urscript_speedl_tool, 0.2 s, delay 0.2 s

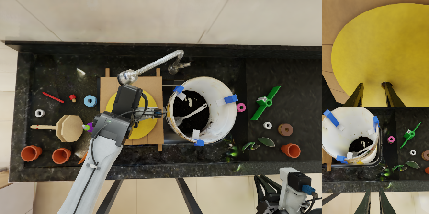R 313 432 -169, 0 82 57, 100 0 0, 16. L -76 603 43, 2 97 25, 0 25 -97, 37. Camera 692, 6 99 8, 100 -6 0

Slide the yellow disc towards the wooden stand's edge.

speedl(in_tool([0.000, 0.000, 0.000, 0.00, 0.00, 0.00]), a=5) # right
rq_move(212) # right
speedl(in_tool([0.014, 0.057, -0.009, 0.07, 0.03, 0.03]), a=5) # left
rq_move(153) # left
